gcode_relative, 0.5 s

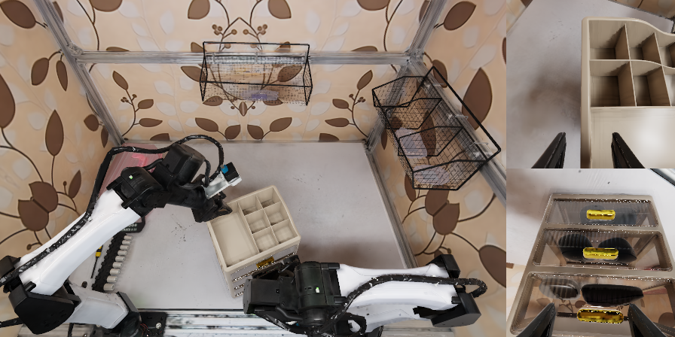R 93 -98 210, 58 22 -79, -40 92 -4, 70. L 232 26 293, 27 -59 -76, -91 -41 0, 43. Camera -129 -58 883, 63 1 -78, 1 -100 -1

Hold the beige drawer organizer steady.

T1 G91 G1 X-0.2 Y0.3 Z-0.3 A0.0 B0.1 C-0.2 S69.7
T2 G91 G1 X-0.1 Y0.0 Z0.3 A-0.1 B0.2 C-0.4 S37.5
